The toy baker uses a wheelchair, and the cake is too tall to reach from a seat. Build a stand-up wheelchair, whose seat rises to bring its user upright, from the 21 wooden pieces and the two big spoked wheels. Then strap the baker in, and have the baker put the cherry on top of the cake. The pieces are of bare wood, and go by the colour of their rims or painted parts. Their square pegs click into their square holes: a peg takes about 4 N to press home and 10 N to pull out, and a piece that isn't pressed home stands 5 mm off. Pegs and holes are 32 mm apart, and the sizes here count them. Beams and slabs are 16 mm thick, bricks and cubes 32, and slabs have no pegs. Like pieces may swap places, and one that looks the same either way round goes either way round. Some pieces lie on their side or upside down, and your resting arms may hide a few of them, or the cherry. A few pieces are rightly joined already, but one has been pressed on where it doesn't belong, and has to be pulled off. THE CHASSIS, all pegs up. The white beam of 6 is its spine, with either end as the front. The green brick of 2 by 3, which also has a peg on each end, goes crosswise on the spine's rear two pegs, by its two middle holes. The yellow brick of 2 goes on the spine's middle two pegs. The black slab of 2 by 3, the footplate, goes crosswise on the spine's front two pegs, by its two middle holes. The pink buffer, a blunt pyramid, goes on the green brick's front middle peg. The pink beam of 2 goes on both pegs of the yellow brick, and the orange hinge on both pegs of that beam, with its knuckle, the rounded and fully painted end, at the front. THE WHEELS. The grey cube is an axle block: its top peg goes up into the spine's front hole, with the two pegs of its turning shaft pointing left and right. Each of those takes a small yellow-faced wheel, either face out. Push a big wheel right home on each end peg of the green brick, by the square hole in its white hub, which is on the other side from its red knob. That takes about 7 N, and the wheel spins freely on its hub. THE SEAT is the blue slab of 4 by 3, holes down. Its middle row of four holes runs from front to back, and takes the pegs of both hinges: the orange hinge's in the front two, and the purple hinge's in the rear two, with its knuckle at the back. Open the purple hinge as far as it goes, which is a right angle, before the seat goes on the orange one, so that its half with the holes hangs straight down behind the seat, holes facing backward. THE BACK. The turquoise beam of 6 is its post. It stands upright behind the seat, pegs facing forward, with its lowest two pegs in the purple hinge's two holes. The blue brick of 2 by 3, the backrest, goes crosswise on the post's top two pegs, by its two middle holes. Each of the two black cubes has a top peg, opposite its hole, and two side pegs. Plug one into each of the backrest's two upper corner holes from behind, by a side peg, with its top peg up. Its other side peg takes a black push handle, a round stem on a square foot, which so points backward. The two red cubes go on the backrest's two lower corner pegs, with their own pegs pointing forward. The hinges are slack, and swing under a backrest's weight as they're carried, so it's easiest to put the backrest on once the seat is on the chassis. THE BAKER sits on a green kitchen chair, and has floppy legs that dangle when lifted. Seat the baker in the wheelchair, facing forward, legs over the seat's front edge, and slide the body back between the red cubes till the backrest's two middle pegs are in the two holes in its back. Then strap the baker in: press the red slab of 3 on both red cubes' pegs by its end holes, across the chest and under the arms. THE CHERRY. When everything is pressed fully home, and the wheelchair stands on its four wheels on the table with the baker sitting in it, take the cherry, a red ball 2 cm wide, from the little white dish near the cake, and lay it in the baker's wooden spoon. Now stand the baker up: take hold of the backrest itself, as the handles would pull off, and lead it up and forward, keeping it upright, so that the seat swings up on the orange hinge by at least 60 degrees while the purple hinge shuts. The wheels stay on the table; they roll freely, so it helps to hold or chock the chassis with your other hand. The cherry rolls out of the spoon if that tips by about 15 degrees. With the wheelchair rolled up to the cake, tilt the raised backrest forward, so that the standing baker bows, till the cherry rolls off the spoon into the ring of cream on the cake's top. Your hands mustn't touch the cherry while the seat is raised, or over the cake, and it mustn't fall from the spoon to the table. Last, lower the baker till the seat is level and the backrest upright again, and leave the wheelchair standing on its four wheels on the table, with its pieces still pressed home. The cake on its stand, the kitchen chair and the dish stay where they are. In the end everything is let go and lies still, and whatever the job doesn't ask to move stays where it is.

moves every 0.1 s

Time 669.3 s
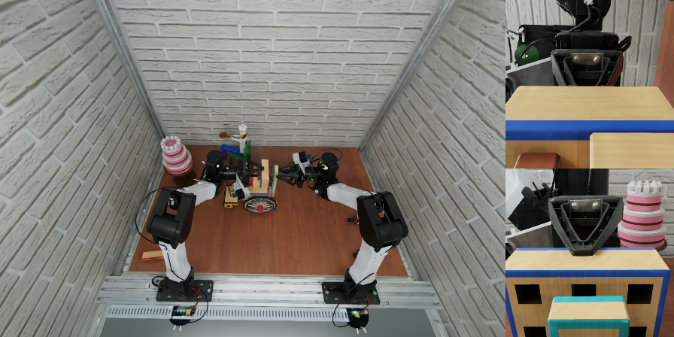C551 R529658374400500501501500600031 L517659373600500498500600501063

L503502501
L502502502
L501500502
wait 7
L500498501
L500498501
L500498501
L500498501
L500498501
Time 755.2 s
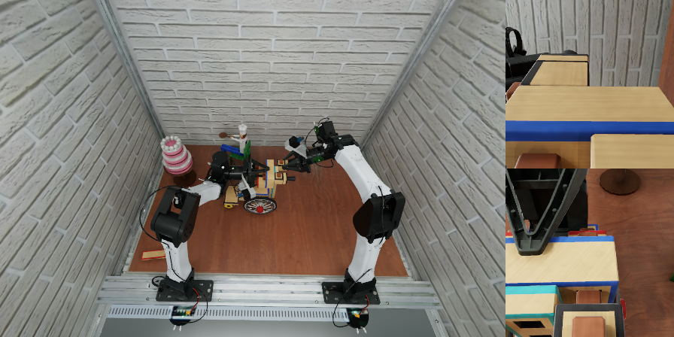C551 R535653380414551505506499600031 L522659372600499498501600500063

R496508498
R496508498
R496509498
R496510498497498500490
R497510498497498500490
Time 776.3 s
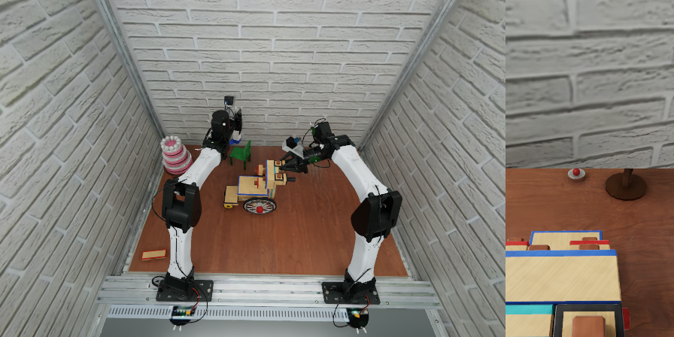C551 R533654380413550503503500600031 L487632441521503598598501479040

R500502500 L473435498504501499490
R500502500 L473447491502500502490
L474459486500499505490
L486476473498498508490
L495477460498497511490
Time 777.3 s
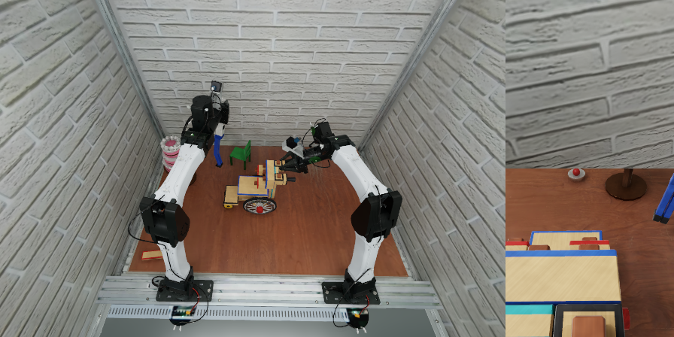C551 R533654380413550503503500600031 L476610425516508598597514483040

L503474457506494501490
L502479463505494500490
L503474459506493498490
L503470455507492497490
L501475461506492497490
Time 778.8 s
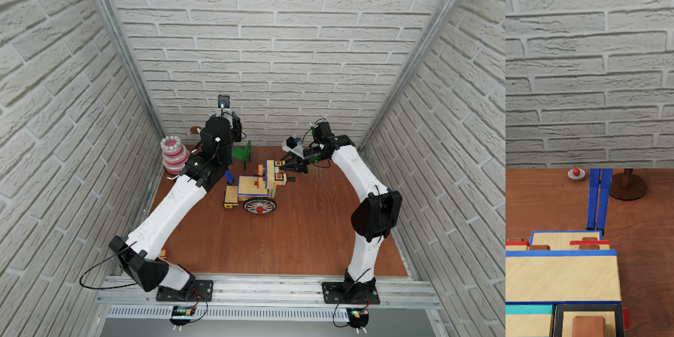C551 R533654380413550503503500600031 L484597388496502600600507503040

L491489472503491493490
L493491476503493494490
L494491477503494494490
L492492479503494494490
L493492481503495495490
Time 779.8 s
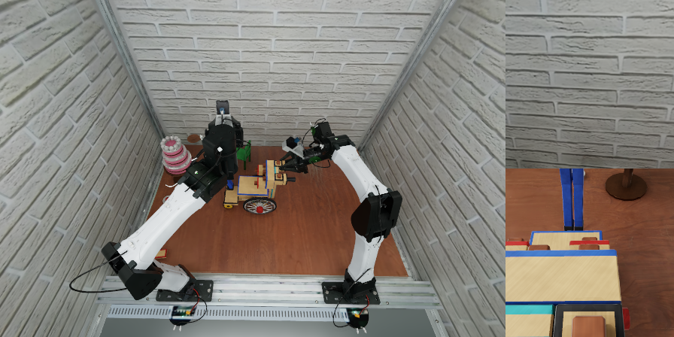C551 R533654380413550503503500600031 L484595379488502599599503512040

L493491483503497494490
L493492483503497494490
L494494487503497495490
L494495489502498496490
L495496491502498496490
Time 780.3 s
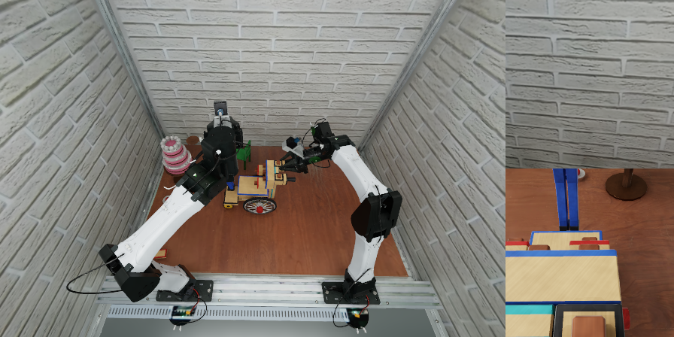C551 R533654380413550503503500600031 L483594377486501599599501514040

L495496491502499497490
L495495491503499497490
L496495491503499497490
L496495491503499496490
L496494491503499496490
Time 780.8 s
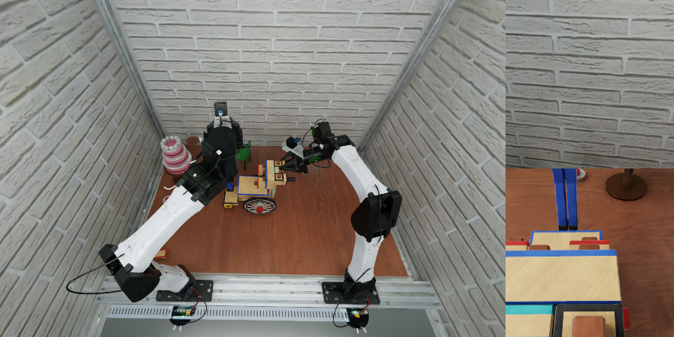C551 R533654380413550502503500600031 L483594377485501599599501514040

L496493491503499496490
L496494491503499496490
L496493491503499496490
L496493491503499496490
L496493491503499496490
L496493491503499496490
L496493491503499496490
L496494493503499497490
L497496496502499497490
L499498499
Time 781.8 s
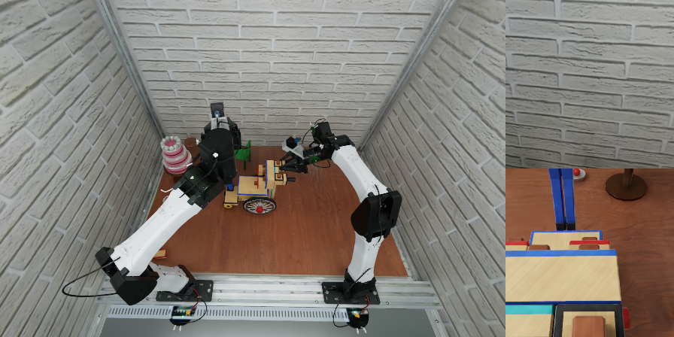C551 R533654380413550502503500600031 L481593375484500599599499516040

hold
hold
hold
hold
hold
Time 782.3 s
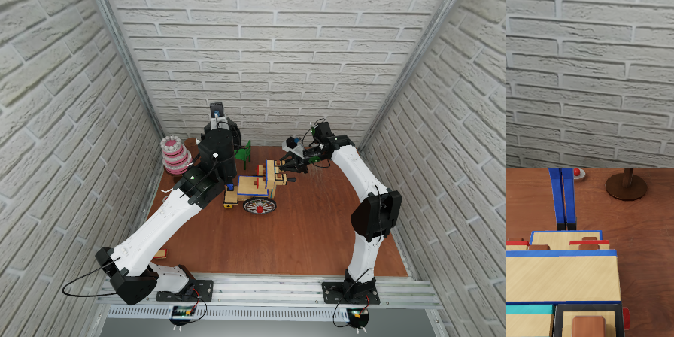C551 R533654380413550502503500600031 L482593375484500599599497516040

hold
hold
hold
hold
hold
L503511501
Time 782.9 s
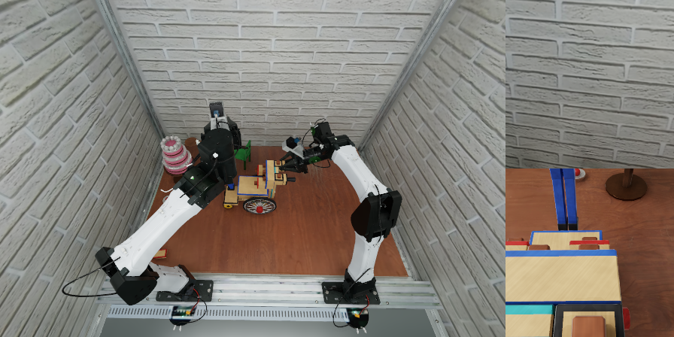C551 R533654380413550502503500600031 L482593375484499599599497516040

L504520501
L506530500
L505530498
L506525496503500497490
L507521496505500496490
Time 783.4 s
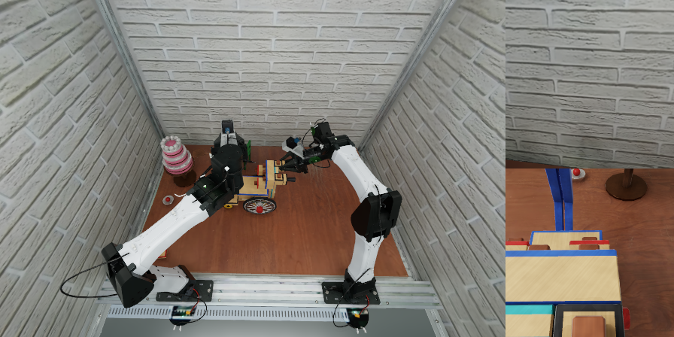C551 R533654380413550502503500600031 L486609376485503599599501514040

L510520496505499496490
L513520497504499496490
L515519498504499496490
L516521500503498497490
L512517502502498498490
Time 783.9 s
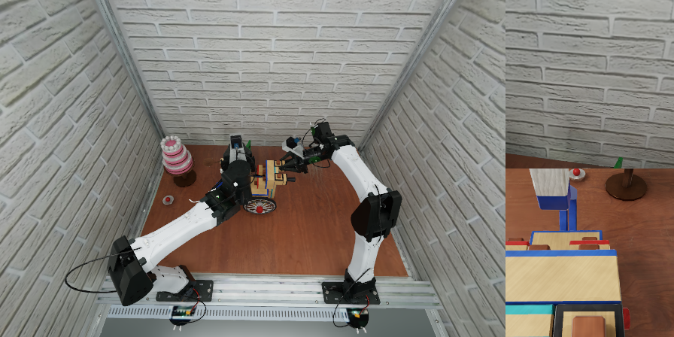C551 R533654380413550502503500600031 L493620374486501599599498514040

L511517502
L510514501
L508511501
L509513502
L508512502
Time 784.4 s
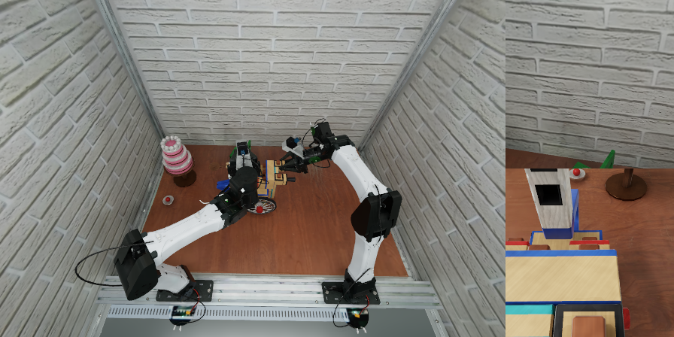C551 R533654380413550502503500600031 L496625374485499599599496515040

L507511502
L507511502
L507510502
L506510501
L506510501
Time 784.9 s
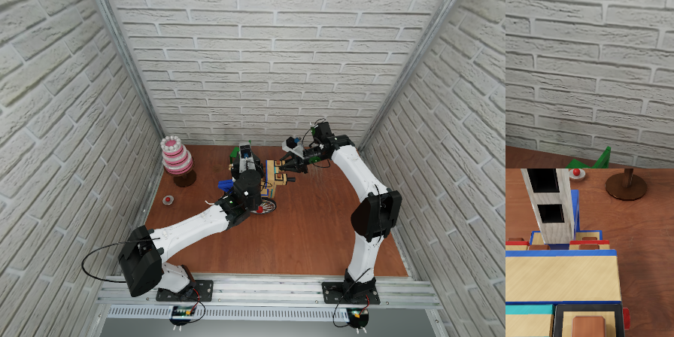C551 R533654380413550502503500600031 L498627374484499599599495515040

L506511501
L506510502
L506511502
L504509502
L503507502
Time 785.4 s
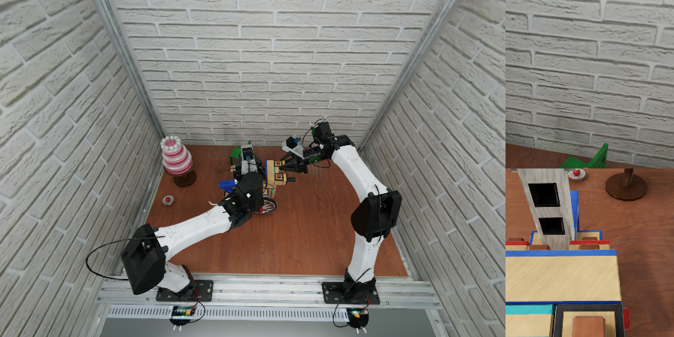C551 R533654380413550502503500600031 L500629374484499599599494516040

L502505502
L502505502499500503490
L502505502499500503490
L502506502498500503490
L502506502498500503490
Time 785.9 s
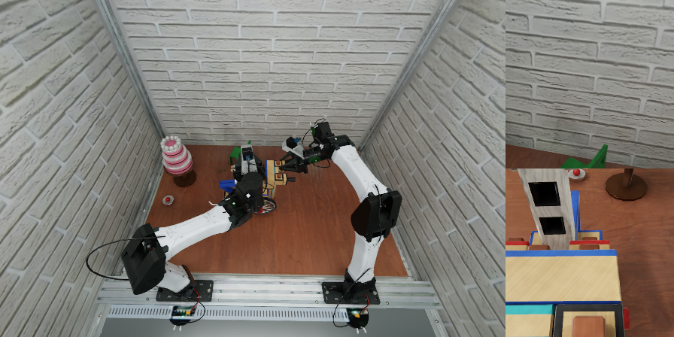C551 R533654380413550502503500600031 L500629374484498599599494516040

L502506502498500503490
L502506502498500504490
L502506502498500504490
L502506502498500503490
L502506502498500503490
L502506502498500503490
L502506502498500503490
L502506502498500504490
L502506502498500503490
L502505501498500503490
L501504501499500503490
L501503501499500503490
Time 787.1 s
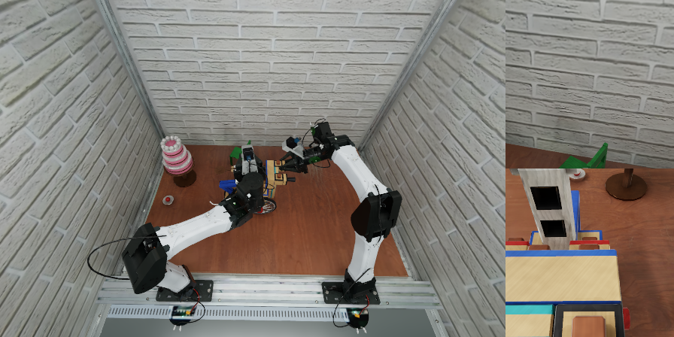C551 R533654380413550502503500600031 L500630374484499599599495516040

L501503501
L501503501
L501503501
L501503501
L501503500
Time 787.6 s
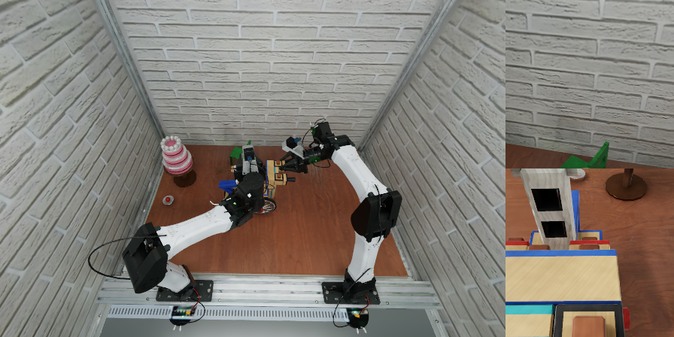C551 R533654380413550502503500600031 L500630375484499599599496516040

L500502500
hold
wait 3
L503501500
L506501499500500501490
L507502499
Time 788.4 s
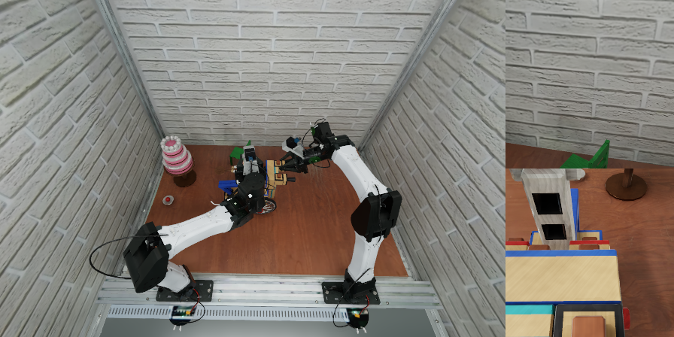C551 R533654380413550502503500600031 L501631375484499599599498516040

L508501499500500502490
L508499500501499502490
L507498500
L506498500
L504498501
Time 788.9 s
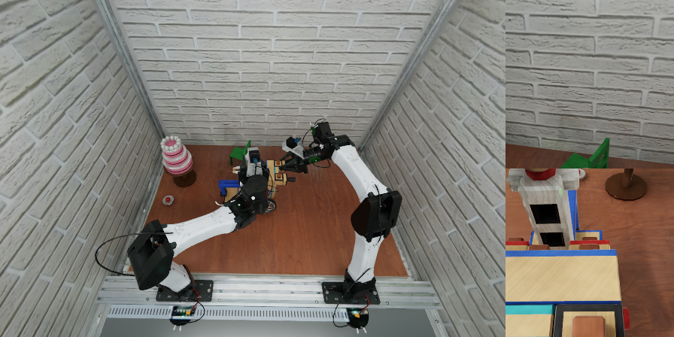C551 R533654380413550502503500600031 L503632374483498599599501517040

L503498501
L503498501
L503498501
L503498501
L503498501
L503498501
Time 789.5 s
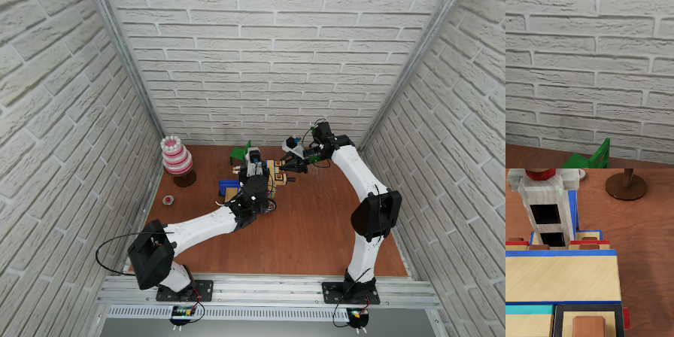C551 R533654380413550502503500600031 L503632374483498599599501517040

L503498501
L502498500
L501498500
L501498500
L501498500
L501498500
L501498500
L501498500
L501498500
L501498500
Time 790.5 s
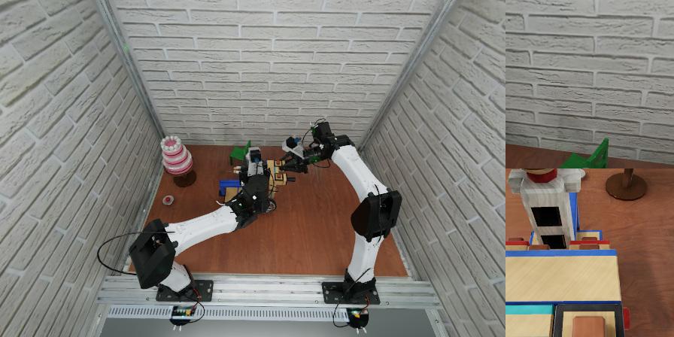C551 R533654380413550502503500600031 L504632374483498599599501517040

L501498500
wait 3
L501499500
L503499499501502499490
L505499499
L506499500
L507499500
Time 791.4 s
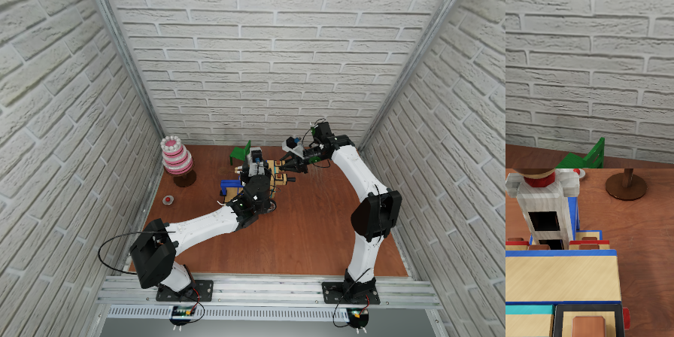C551 R533654380413550502503500600031 L505632374484498599599501516040

L507498500
L507498500
L506498500
L505498500
L505498500
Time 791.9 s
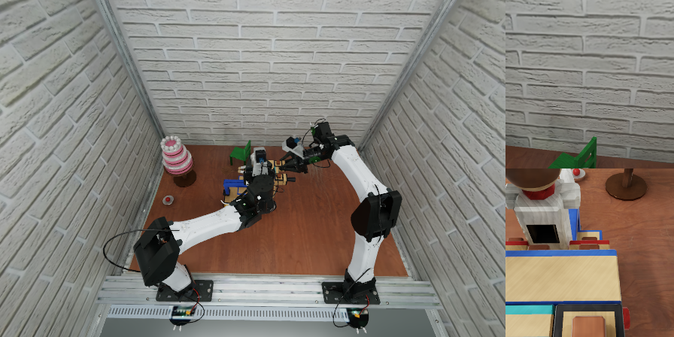C551 R533654380413550502503500600031 L508632374486498599599501514040

L503498499
L501498499
L498498499
L498498500
L497498500
L497498500
L497498500
L497498500
L497498500
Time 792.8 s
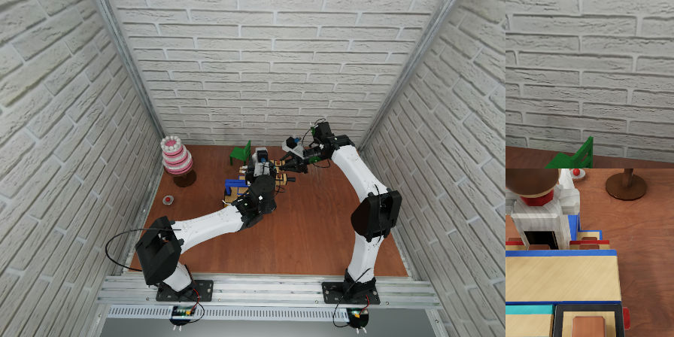C551 R533654380413550502503500600031 L510632374486498599599501514040

L498498500
L498498500
L498499500
hold
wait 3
L502500500499499501490
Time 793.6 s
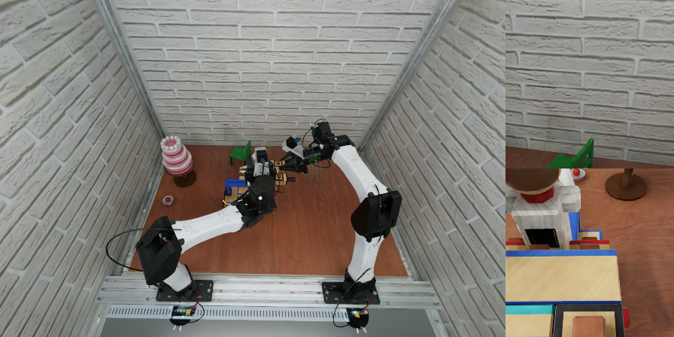C551 R533654380413550502503500600031 L509632374485498599599499515040

L505501500499498502490
L508501500
L510502499
L509501499
L509499499
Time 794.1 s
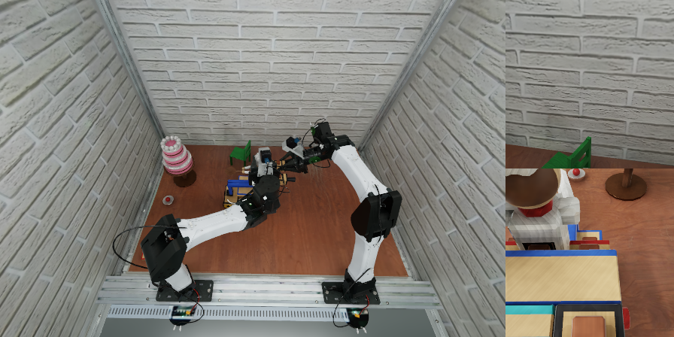C551 R533654380413550503503500600031 L512632374484498599599500516040

L508499499
L508500500
L505500500
L503500500
hold
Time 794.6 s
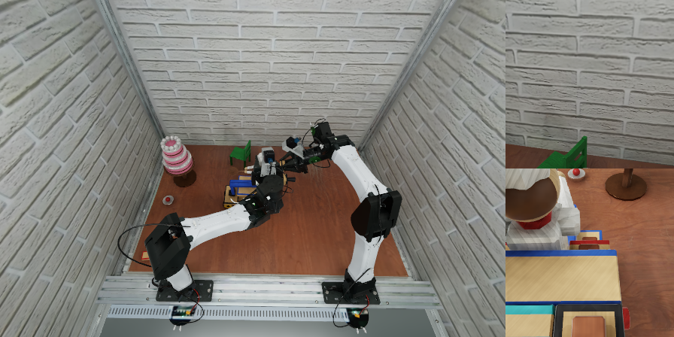C551 R533654380413550503503500600031 L514632374483498599599500517040

hold
hold
hold
hold
hold
hold
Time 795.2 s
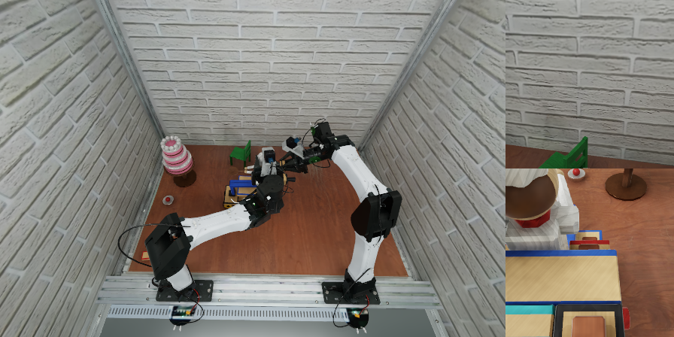C551 R533654380413550503503500600031 L514632374483498599599501517040

L500501500500500500527
L500501500500500500527
L500501500500500500524
L500502500
L500503500
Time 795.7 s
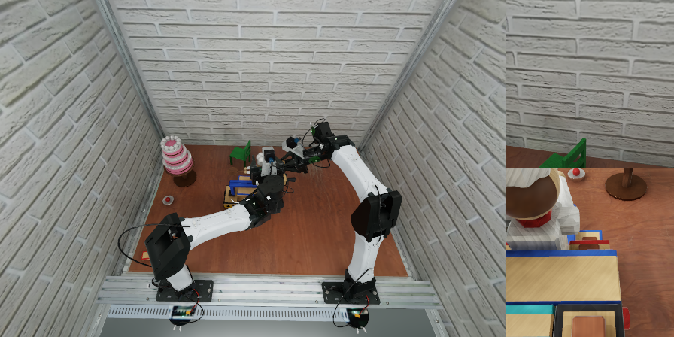C551 R533654380413550503503500600031 L515631374484498599599500516065

L499503500
R500500500500500500517 L499503500
R500500500500500500517 L499503501
R500500500500500500516 L499503501
L499503500
L499503501
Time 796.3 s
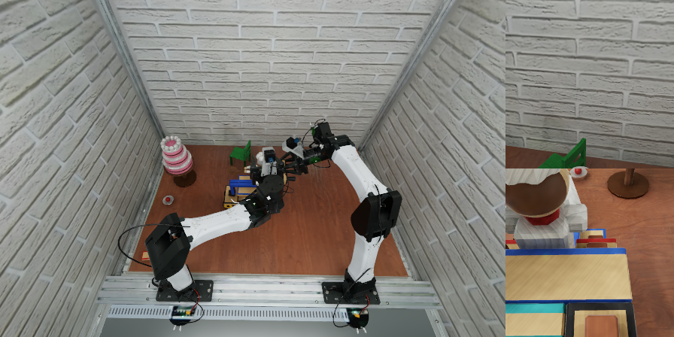C551 R533655379413550502503501600047 L515631374484498599599500516065

L499503501
R509494501 L501504489
R519488501 L504504477
R530480502501501503500 L497511466497498499500
R538475504501502506500 L485518462495496497500
R533481502499501506500 L477517470495494497500
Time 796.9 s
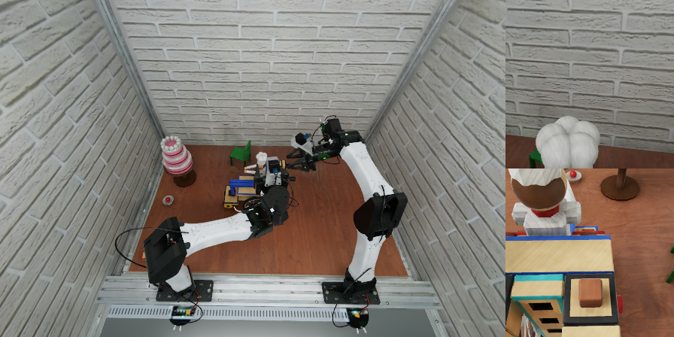C551 R541649380413548505505499600047 L517633364485500599599498515065

R521487500498501509500 L464518481495491494500
R510492499497501513500 L457524490495489493500
R506493499497501516500 L452532493493488493500
R509493498500502517500 L449535495493487493500
R513488497503503518500 L446535496494487493500
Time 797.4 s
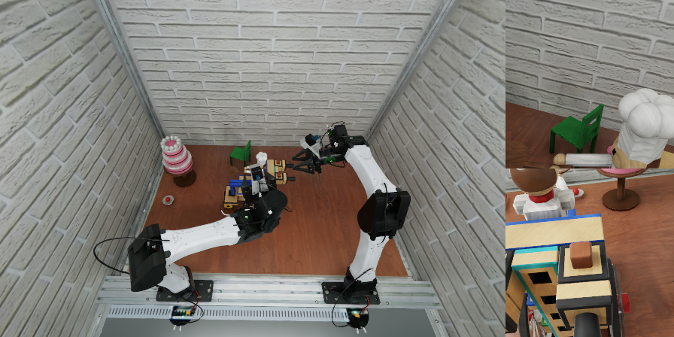C551 R546652380407537504508509599047 L505638360477507597596486524065

R515488495504503519500 L443536495494486494500
R514497495505502520500 L443536494494486494495
R514507496505502520500 L443535494494485493495
R514514496505502519500 L442535493495484493500
R507512496510499517505 L442535491494484494500
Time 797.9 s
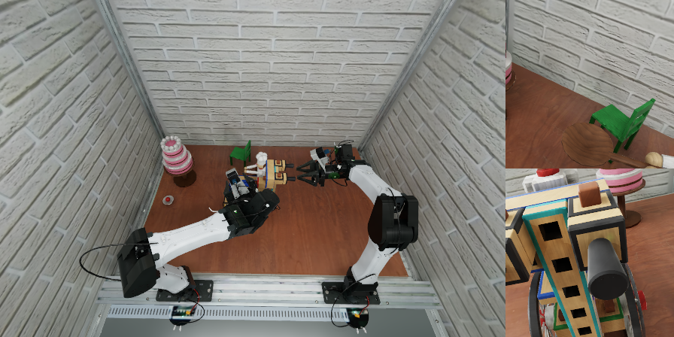C551 R551664376402517508511518598048 L488648360463516591588476540061

R501506495515497516505 L442533489494485494500
R496501494519495514500 L442532488493485495500
R491493493519495511500 L442533487492485496500
R486490490519494509500 L444533487490485496500
R480491487517494507500 L445535486489486497500
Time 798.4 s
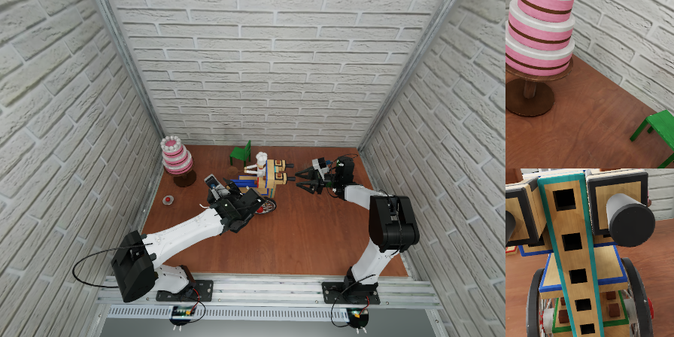C551 R550669373400504506506510599051 L471657359449526582577470557061

R482493490513495506500 L459527487491490499500
R488494493510497504500 L460526483490490499500
R496490498508500503500 L459526482490488498500
R500487500507502502500 L453528480489486498500
R500491501505502501500 L449530475488484498500
